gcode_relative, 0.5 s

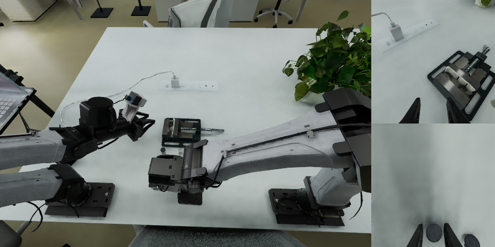R 23 7 16, 0 6 -100, 100 -3 0, 28. L 245 156 95, 63 -61 -49, -69 -72 1, 36. Camera -83 5 563, 56 3 -83, 3 -100 -1

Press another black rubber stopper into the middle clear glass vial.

T1 G91 G1 X0.6 Y0.3 Z-0.1 A0.0 B0.0 C0.0 S9.0
T2 G91 G1 X0.0 Y0.0 Z0.0 A0.0 B0.0 C0.0 S36.6
